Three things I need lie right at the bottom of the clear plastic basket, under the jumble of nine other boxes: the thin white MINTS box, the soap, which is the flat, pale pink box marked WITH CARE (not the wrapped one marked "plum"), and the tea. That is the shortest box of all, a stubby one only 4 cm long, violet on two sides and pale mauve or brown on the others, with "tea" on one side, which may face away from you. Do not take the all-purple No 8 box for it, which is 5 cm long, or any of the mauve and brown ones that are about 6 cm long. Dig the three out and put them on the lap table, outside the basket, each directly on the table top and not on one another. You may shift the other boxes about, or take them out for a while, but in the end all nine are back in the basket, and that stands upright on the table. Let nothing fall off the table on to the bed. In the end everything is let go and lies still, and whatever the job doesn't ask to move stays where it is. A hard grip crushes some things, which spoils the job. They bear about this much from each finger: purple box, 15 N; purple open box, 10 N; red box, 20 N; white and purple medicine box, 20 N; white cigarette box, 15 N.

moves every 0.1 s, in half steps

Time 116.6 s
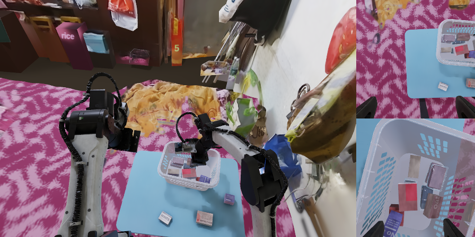C547 R518687367462593500491496600069 L456631348506590543599499488094

done
